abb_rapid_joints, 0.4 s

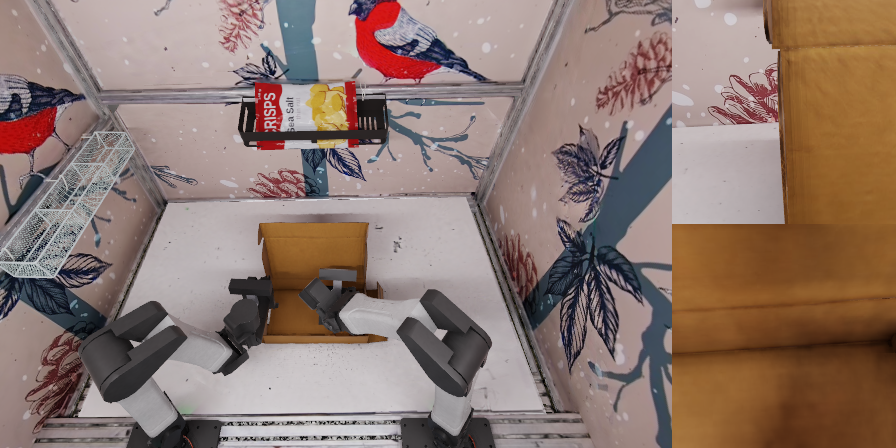R joints 50 102 56 -18 30 46, 282 -65 14, 63 -4 -78, -7 -100 -1, 41. L joints -43 98 24 70 -40 -1, 353 123 94, 100 -5 -6, -5 -100 -3, 2. Camera -127 -76 887, 65 1 -76, 0 -100 -2
T_ROB_R: MoveAbsJ [49.6,102.0,56.0,-18.0,30.1,46.4], vmax, fine, tool0;
T_ROB_R: g_MoveTo 41.3;
T_ROB_L: MoveAbsJ [-43.0,98.5,23.7,70.5,-40.0,-0.7], vmax, fine, tool0;
T_ROB_L: g_MoveTo 1.8;

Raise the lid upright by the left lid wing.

T_ROB_R: MoveAbsJ [49.3,102.0,55.2,-18.8,29.3,45.9], vmax, fine, tool0;
T_ROB_R: g_MoveTo 41.7;
T_ROB_L: MoveAbsJ [-43.4,98.4,23.3,70.8,-41.3,-2.4], vmax, fine, tool0;
T_ROB_L: g_MoveTo 0.0;
